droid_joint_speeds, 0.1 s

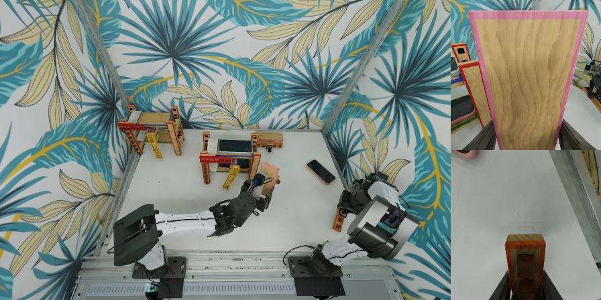R joints -42 88 58 -53 -7 -11, 220 -478 66, 14 2 -99, -50 -86 -9, 31. L joints -70 88 51 27 -29 -10, 240 -98 240, 75 -63 -17, -63 -77 9, 63. Camera -114 65 896, 62 -2 -78, -1 -100 2

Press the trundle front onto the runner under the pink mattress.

[0.31, -0.66, -0.24, 0.39, -0.63, 0.07, 1.00, 0.00, 0.00, 0.00, 0.00, -0.01, 0.00, 0.76]
